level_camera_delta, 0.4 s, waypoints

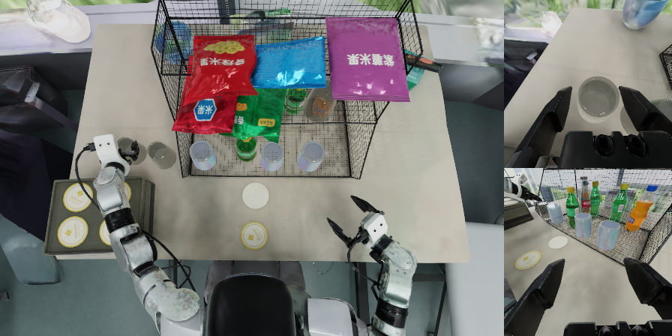R 224 726 85, -60 34 72, 77 1 64, 82. L -376 764 279, -15 57 81, 98 0 19, 66. Camera 843, -1 96 26, 100 1 0

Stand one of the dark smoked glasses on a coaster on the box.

R500500500500500500501 L501518493483500498501
